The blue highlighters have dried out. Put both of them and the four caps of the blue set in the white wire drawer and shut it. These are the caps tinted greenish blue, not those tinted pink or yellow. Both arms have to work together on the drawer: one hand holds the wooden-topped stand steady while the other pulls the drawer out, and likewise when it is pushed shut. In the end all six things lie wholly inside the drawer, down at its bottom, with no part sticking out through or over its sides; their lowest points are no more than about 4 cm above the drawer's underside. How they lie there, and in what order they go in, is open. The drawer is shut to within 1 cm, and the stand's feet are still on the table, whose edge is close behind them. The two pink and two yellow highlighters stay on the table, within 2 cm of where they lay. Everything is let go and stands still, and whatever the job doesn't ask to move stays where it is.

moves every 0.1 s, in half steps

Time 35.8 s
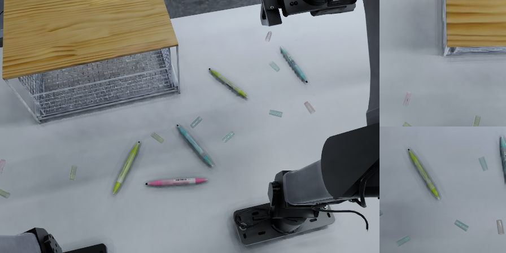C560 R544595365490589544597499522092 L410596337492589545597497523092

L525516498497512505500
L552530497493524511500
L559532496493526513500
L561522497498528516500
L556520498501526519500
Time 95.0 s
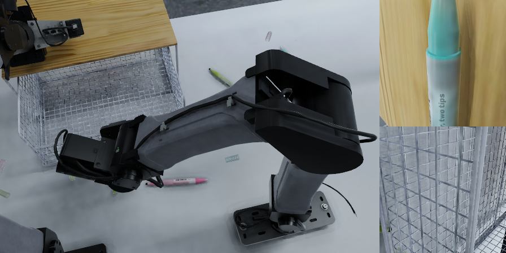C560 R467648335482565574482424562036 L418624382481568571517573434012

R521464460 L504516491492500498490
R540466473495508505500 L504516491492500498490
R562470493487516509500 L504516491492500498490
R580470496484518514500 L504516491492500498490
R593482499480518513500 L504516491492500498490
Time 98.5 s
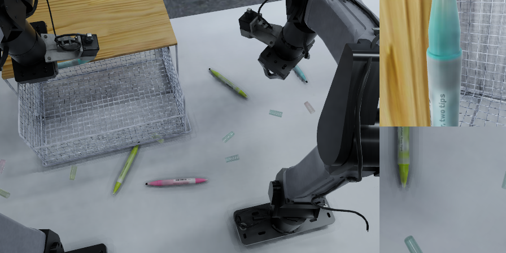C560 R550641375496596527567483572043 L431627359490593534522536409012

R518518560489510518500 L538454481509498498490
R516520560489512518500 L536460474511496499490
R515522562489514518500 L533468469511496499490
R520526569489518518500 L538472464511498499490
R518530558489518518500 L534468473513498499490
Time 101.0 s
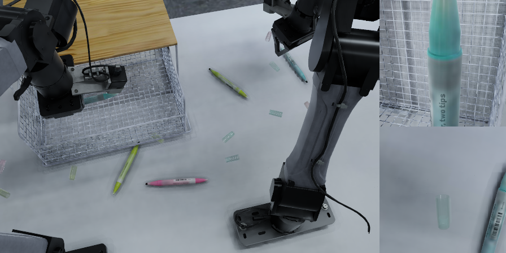C560 R561652397491599513585500552043 L445630341493597523525524406012

L499496510
hold
hold
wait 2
L497532505
L495562511
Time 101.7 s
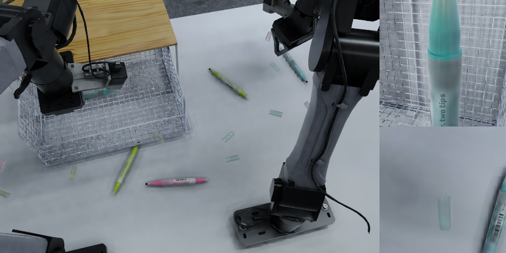C560 R561652397491599514585501553043 L445630343494596526525527407012

L496566509
L493582513494502500490
L490584522
L488594530494502500490
L487598534492502500490
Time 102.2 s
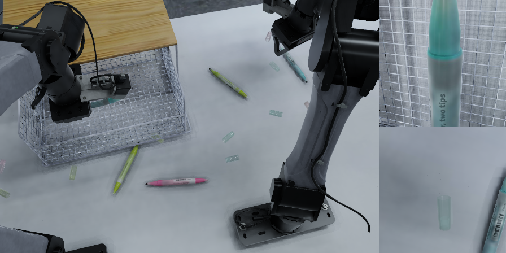C560 R561652397491599514585501553043 L444643347493597524525525406012

R500524502 L486594538492502498490
R499544506500498498500 L487590534495502497490
R497546503 L491568520495504497490
R497556505499496498500 L498556510495504497490
R498554510 L499546504493504496490
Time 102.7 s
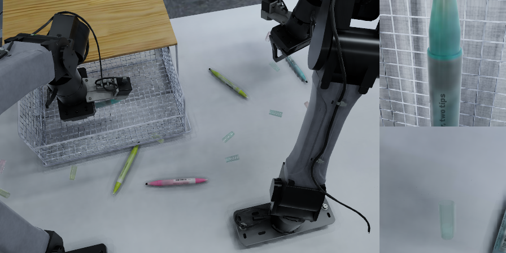C560 R561657397490599512585502553043 L442654354492597523525525406012

R497552512 L499546498491504496490
R496544509 L498544493489504495490
R496538509502496499500 L499536489489504495490
R496534507 L501532488489504493490
R497534505 L502528486489502493490
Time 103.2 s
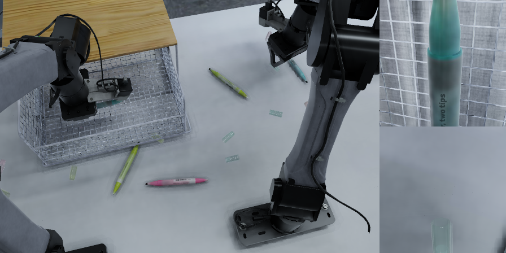C560 R561663398491599512584501554043 L441657356492597522525524406012

R495534503 L502526486489502493490
R495532505 L502526486489502495490
R493530504500496498500 L503526486491502496490
R493530502 L503524488491502496490
R494524500 L503522488491502496516
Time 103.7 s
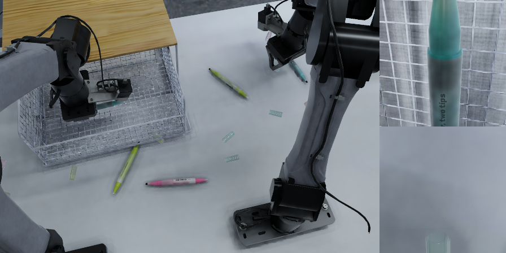C560 R561667399491599512584501555043 L441658356492597521525522406013

R496520499 L503520488491502496516
R496516499 L501520488491502494513
R496514499 L503518488493502494500
R495514497 L501516488493502496500
R495514497 L502512490495502497500
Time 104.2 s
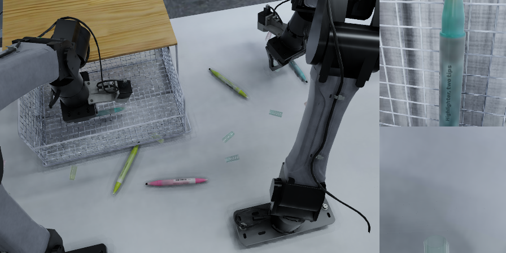C560 R561668399491599513584501555043 L441660356494598519525520405027

R495512497 L501510490
R496508499 L500508492
R498504501 L498506491
L500504494
L500504494
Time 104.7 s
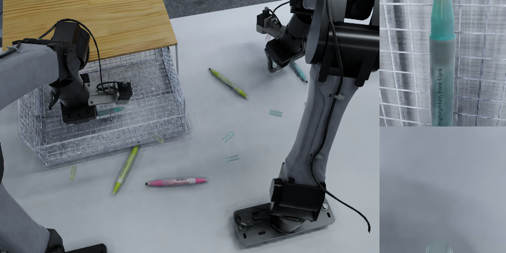C560 R561669399491599513583501555043 L441661355495598518525519405027

hold
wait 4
R500502498
R500504498
hold
hold
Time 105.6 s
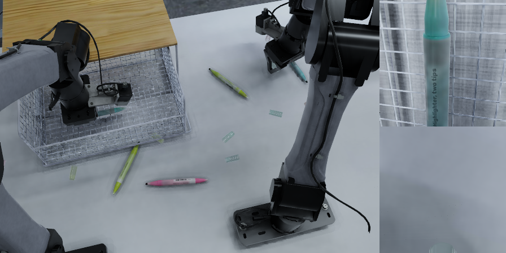C560 R560670398490599512583501556043 L441661354495598517525518405027

R500500502502500500460
R500500502502500500460
R500500502502500500479
R500498502500500500487
R500498500500500500487
R500498500500500500487
R500498500
R500498502
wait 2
L503472488504500501500
L506444475506500501500
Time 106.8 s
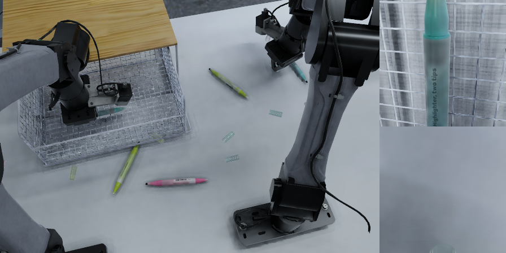C560 R560670398491599512583501556014 L441660354495598518525519405027

L507440473506500501500
R481470487502488499490 L508420461507500504500
R459440473505474495490 L511414447503500505500
R435404456508464494490 L505404448501494502500
R422370443510458492490 L495396455504486501500
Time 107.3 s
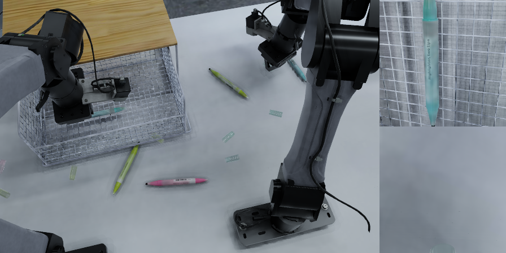C560 R553665396491599513576499565014 L443646349496597525524525406027

R432368443510462492490 L485410478502476499500
R446386443508468494490 L482428489501470494500
R456414439500474494490 L479444495500466494500
R473442446495482495490 L479458493500472494500
R468438448500482494490 L478458498500472494500
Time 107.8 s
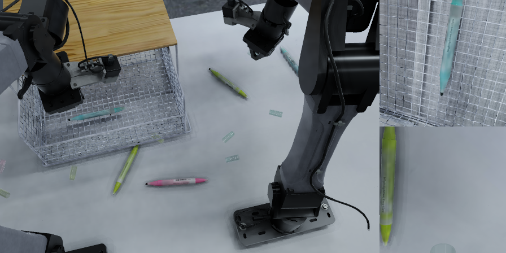C560 R541648389490598516561493579014 L441635348496596526538526411027

R461426451503480495490 L479454503500470492500
R451414450506478493490 L477448509502466490500
R461422459505482495490 L483460508501472490500
R462424461508482494490 L484470506499472489500
R461424459508482494490 L486472507497472487500
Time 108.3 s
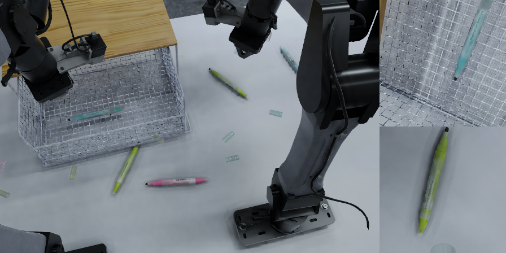C560 R531639383491598515549491587014 L437628351495596529553527420027

R450420454508478494490 L482464512500468485500
R460424463509482496490 L487466511499474487500
R460428463510482494490 L486466515500472485500
R459432459508482494490 L483468518500472485500
R446428453508478492490 L477464525500468484500
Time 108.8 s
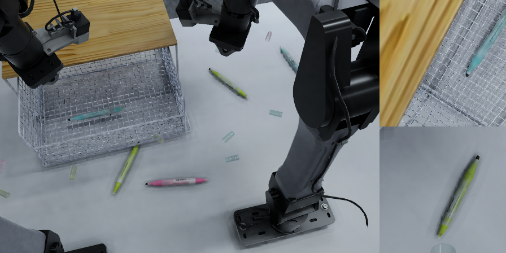C560 R519631377492598516533487593014 L433622355496595529567524430027

R460434461509484496490 L482470520500474485500
R463434460509486496490 L482472529500474485500
R461434457509486496490 L478474536500472485500
R446430453510484494490 L471470548502470484500
R458440460509488496490 L476476537502474486500
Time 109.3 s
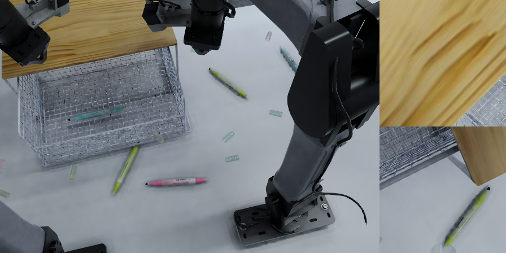C560 R505623371492598519516482597014 L427617363497595532579522443027

R462454461507490496490 L482484529500474484500
R460468461506490493490 L488488522500474484500
R443470457508486494490 L487488526501470482500
R455474468505490495490 L490492522500474485500
R459498473503494495490 L491494518500474484500
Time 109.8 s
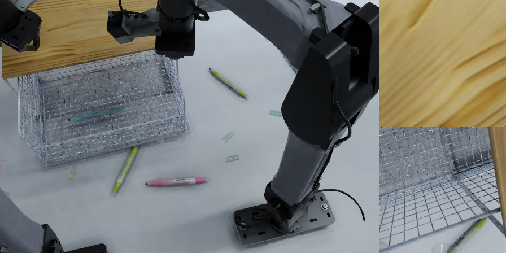C560 R493618364491597522501478598014 L423616368498595532588517456027

R461520476504494493490 L492494516500472484500
R449532473506490491490 L491494518503468482500
R458530477504492493490 L494494517502474484500
R460542488505494495490 L494496517502472484500
R462550494509492496490 L493496519502472484500
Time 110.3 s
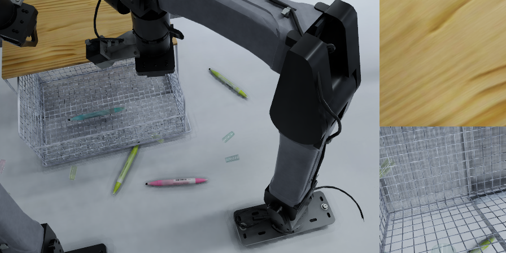C560 R484625357494598521489479597014 L422616370500594533595510470027

R453562490509488496490 L492496523504468483500
R458548495509490498490 L493496519504474484500
R458550504510490501490 L493498521504472484500
R458556510510488501490 L491500527506470485500
R461560509511486499490 L490502531506470485500
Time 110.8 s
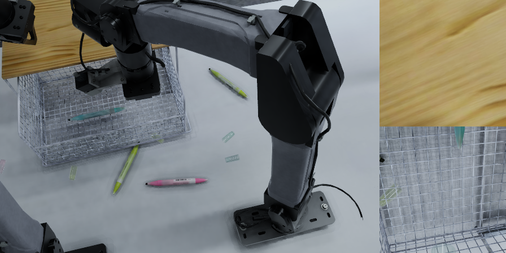C560 R476637354496597522479478595014 L420617372502595532599503486027

R464568520506490500490 L488520538507478487500
R474568530504494501490 L488534547508486492500
R481546532 L489532543508492494500
R487542534 L494532531505494495500
R492538533501502504490 L496526524505496497500
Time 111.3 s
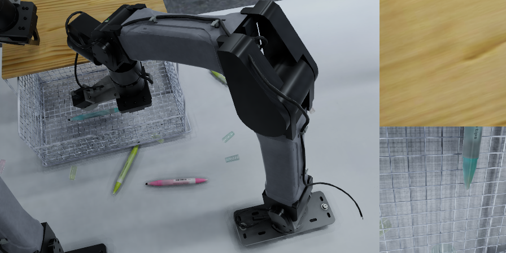C560 R471649356496597522473478594014 L419622375502594533600500492027

R495540534 L495520519505496497500
R500538531 L496516517505496497500
R502532525 L498512516505496497500
R501524521497502503490 L497514514505498497500
R501522519 L497512514
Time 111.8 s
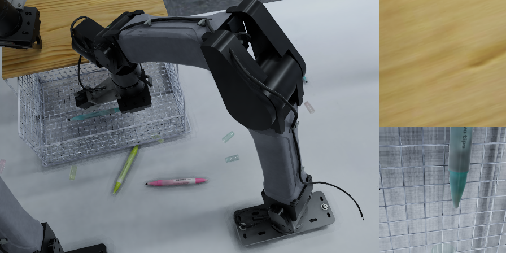C560 R470655360497597522473478594014 L419625376503594533600500493027

R502522517 L497510514505498497500
R500516515 L497510512
R501514513495502503490 L498516510
R503514513493504502490 L499522506
R503512511493504502490 L499522504
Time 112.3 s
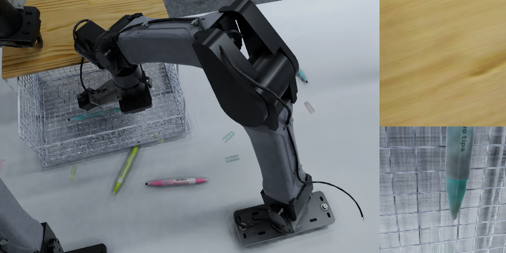C560 R470659361498598521473479594014 L419625377503593536600500493027

R499504510495504503514 L497522503
R498496510497502505514 L497522503
R496492509497502505512 L498522501
R496492509497502505500 L498522501
R496492509496502507500 L498522501
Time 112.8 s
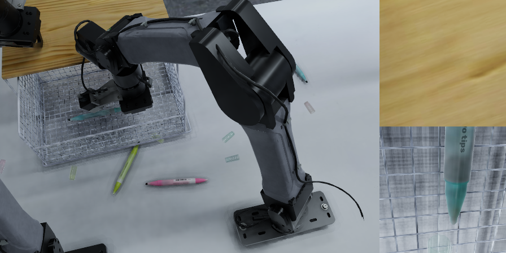C560 R470659362498598520473480594026 L419625378503593537600500493027

R498494508499502506500 L498522501
R499496504 L498522501
R498496501 L498522501
R498496500 L498522501
R498496500 L498522501
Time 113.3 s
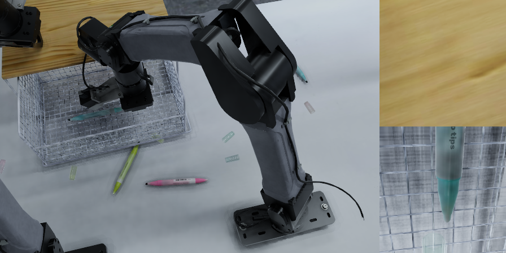C560 R470659363497598519474481595026 L419625378503593537600500493027

L498522501
L498522501
L498522501
L498522501
L498522501
L498522501
L498522501
L498522501
L498522501
L498522501
R503466486504500501500 L498522501
R507436471508500502500 L498522501
R514404460511502505500 L498522501
R520380447512502503500 L498522501
R540372458508514502500 L498522501
R560376476504524499500 L498522500
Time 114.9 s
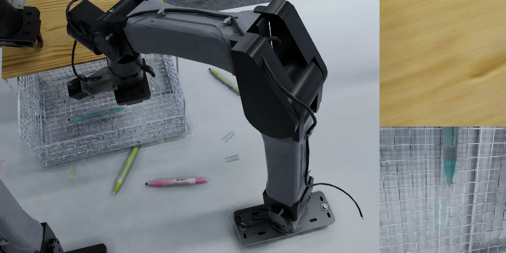C560 R470641357489596524475474593026 L419625378503593537600500493027

R586380501498540500500 L498522501
R604382514494548499500 L498522501
R615406525492550500534 L498522500
R614432523490544499534 L498522500
R607456511488538499518 L498522500
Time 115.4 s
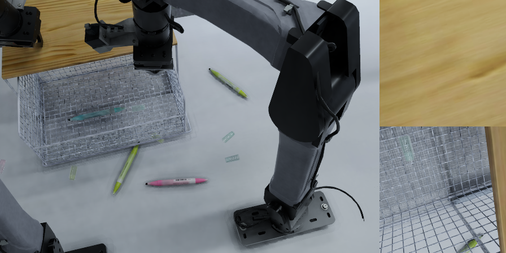C560 R485620364492596527500473596060 L419625378503593537600500493027

R576470501490528499500 L498522500
R571482504491526502500 L498522500
R576492509490528506500 L498522500
R591496517490532506500 L498522500
R576502509491526504500 L498522500
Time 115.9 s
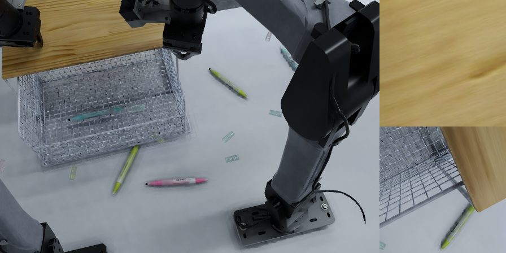C560 R500617370494597526519476595060 L419625378503593537600500493027

R571514504491524504500 L498522500
R571522506488522505500 L498522500
R579524512490526508500 L498522500
R567518511492522506500 L498522500
R561516511494520507500 L498522500
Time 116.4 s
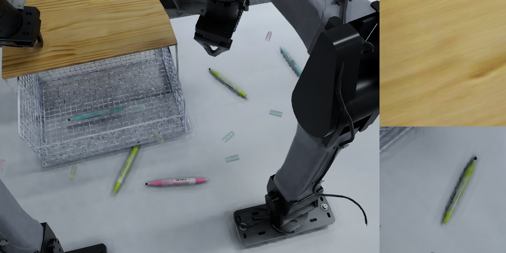C560 R516620374497598520536482591060 L419625378503593537600500493027

R562516518496520509500 L498522500
R572518525498524510500 L498522500
R561516522498520508500 L498522500
R555520520498518508500 L498522500
R554526522498518510500 L498522500
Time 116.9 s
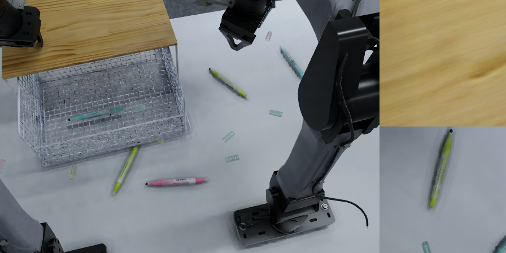C560 R529621379496598520551485585060 L419625378503593537600500493027

R567536528495522511500 L498522500
R556536525494518509500 L498522500
R551544525492518508500 L498522500
R551554527492520508500 L498522500
R559560534492524508500 L498522500
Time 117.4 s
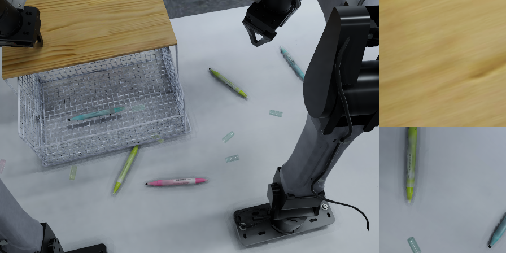C560 R542625384496598520564488576060 L419625378503593537600500493027

R553552528492522506500 L498522500
R549558527492522508500 L498522500
R549560527494524509500 L498522500
R562566532493528511500 L498522500
R551560525494526509500 L498522500
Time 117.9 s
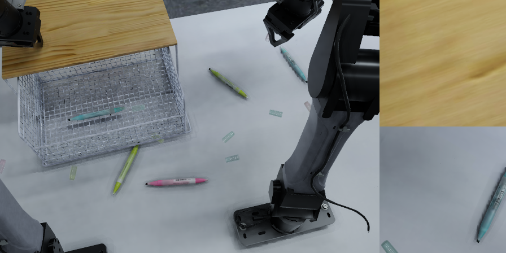C560 R555633390496598518575491565060 L419625378503593537600500493027

R547566524491526510500 L498522500
R546566528493528511500 L498522500
R556572531493532511500 L498522500
R548560529496530509500 L498522500
R543560532498530508500 L498522500
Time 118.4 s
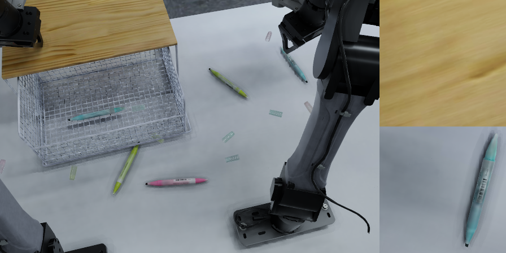C560 R566644393496599514585497553060 L419625378503593537600500493027

R541560535500530508500 L498522500
R546568539499532510500 L498522500
R537582534498526508500 L498522500
R522582528500518506500 L498522500
R507574522501510504500 L498522500
